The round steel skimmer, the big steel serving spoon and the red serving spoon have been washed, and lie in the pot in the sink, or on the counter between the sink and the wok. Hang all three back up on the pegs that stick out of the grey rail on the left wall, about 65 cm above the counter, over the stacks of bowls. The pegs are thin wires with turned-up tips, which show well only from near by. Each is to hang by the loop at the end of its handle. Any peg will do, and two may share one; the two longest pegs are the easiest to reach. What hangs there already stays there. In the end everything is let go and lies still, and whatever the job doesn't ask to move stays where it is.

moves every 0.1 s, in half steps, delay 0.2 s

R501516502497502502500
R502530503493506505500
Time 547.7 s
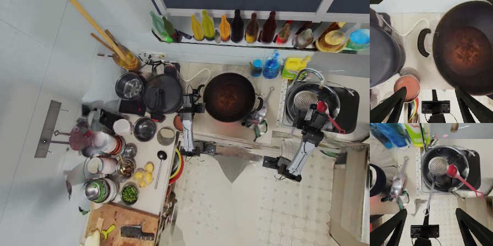C573 R592831304512588546597498478092 L434834337511590543598498479092

R504568509487512506484
R508596514482520510484
R504634509476528514476
R503654508473534514483
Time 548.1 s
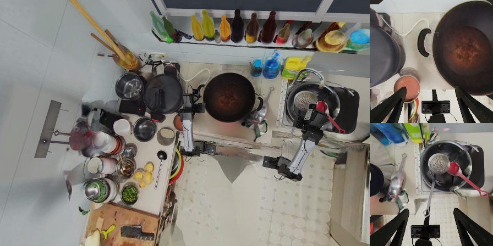C573 R593838305511590542597500475081 L434834337511590543598498479092

R500650500473534514480
R498634494475534510488
R498592494483528507490
R498564497488522504495
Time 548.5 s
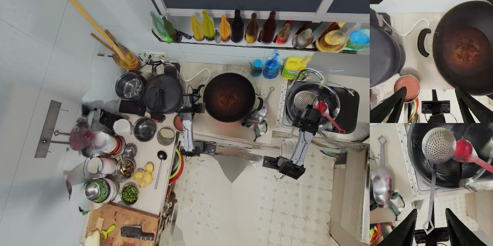C573 R593864306508596526593502463052 L434834337511590543598498479092

R500530500496514501500
R501514502499510498500
R501504502502506499500
R501500504
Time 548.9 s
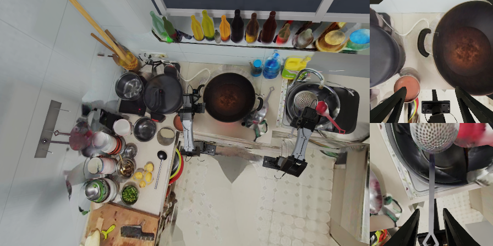C573 R592874305508598519589501454045 L434834337511590543598498479092

hold
hold
hold
hold
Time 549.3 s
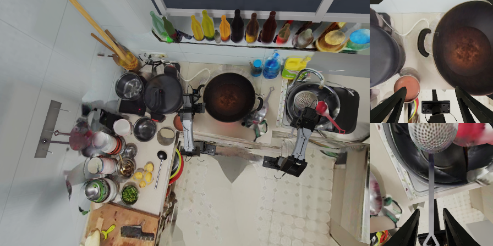C573 R593874305508598519588501453045 L434834337511590543598498479092

hold
hold
R501508502
R501516502
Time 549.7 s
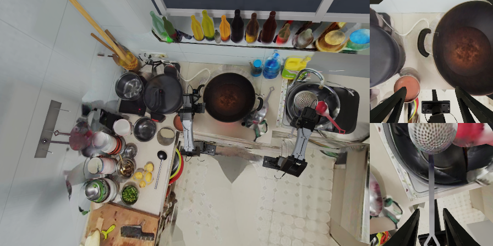C573 R593874305509598519588501452045 L434834337511590543598498479092

R501536502497500502500
R501550502494500502500
R500562500492500503500
R499564498492500503500
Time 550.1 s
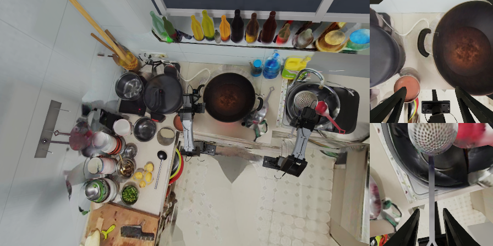C573 R593877306509597520588501452045 L434834337511590543598498479092

R499554498495500503500
R500542497
R499530496
R498522497
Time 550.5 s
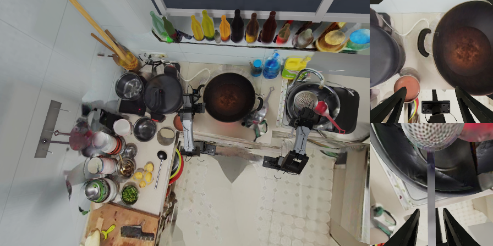C573 R593887307509598518588501452045 L434834337511590543598498479092

R498514497
R498508497
R499506498
R499506498
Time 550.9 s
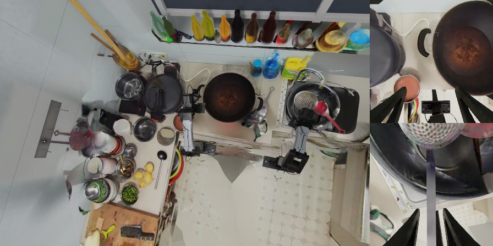C573 R593889307509598518588501452045 L434834337511590543598498479092

R499506498
R499504498
hold
hold
hold
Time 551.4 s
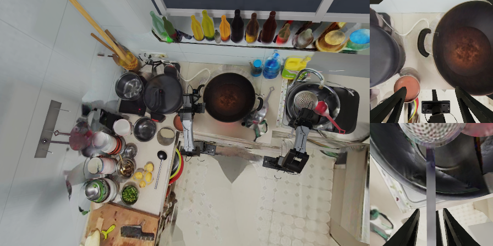C573 R593890307508598517588501452045 L434834337511590543598498479092

R500502500498500501460
R500500500500500500460
R502500499500500500480
R502498499500500500486
R500498500500498500486
